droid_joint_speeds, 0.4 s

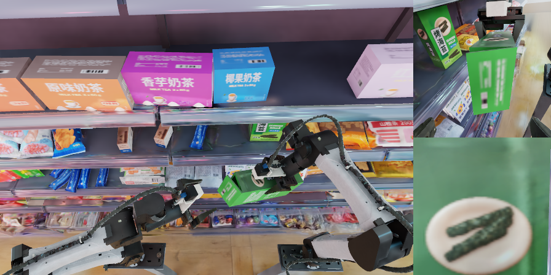R joints 19 79 76 -81 -37 -85, 192 -136 127, -12 59 -80, 96 26 6, 70. L joints -65 35 29 -7 -4 6, 133 54 155, 47 -85 -23, -88 -46 -12, 93. Camera -123 33 837, 57 2 -82, 1 -100 -2

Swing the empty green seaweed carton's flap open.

[0.00, 0.00, 0.01, -0.01, 0.00, 0.00, 0.26, 0.00, 0.03, 0.00, 0.03, -0.01, -0.01, 0.00]
